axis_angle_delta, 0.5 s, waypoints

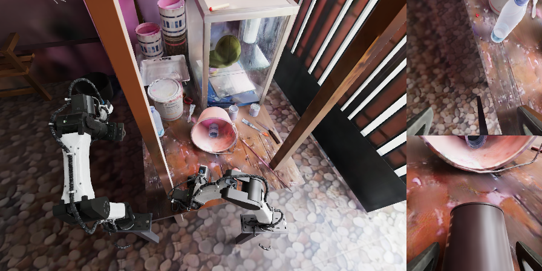R 210 -29 24, 84 -20 -50, -22 -98 3, 86. L 281 347 304, 48 -3 -88, -3 -100 1, 93. Camera -172 -15 973, 56 -1 -83, 1 -100 2

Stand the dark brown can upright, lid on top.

right position: 0.4 0.1 0.3; rotation: 0.93 -0.26 -0.27 1.3; gripper: 7.6
left position: 0.0 0.0 0.0; gripper: 9.4
